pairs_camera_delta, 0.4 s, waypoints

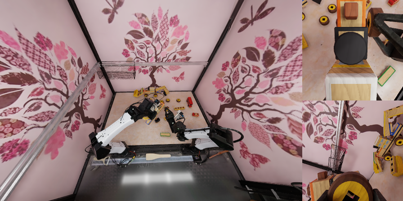R 140 86 752, -26 -82 50, 21 46 86, 51. L 27 99 703, 49 12 87, 69 55 -46, 31. Camera 871, 0 -64 -77

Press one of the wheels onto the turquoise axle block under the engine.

R: position x=-1 y=+2 z=+0 rotation rx=-2.7 ry=-2.1 rz=+1.5 grip=-41 | L: position x=+0 y=+0 z=+0 rotation rx=+0.0 ry=-0.1 rz=+0.0 grip=-31
